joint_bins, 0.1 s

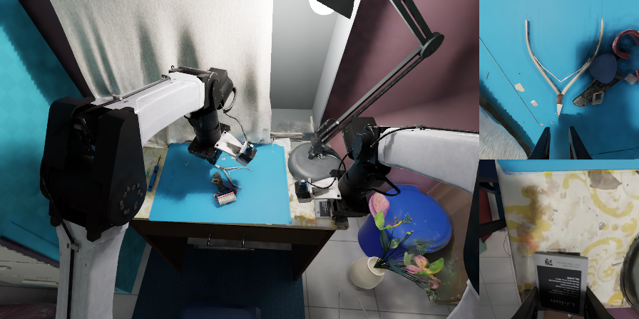R joints 2 111 68 -46 -6 -89, 339 -199 17, 1 10 -99, 100 1 1, 44. L joints -16 133 112 -64 -1 95, 451 103 49, 7 -1 -100, -93 36 -7, 21. Camera 62 -7 570, 59 7 -80, 7 -100 -3

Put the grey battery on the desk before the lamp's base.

128 128 128 128 128 128 91 128 128 128 128 128 128 55
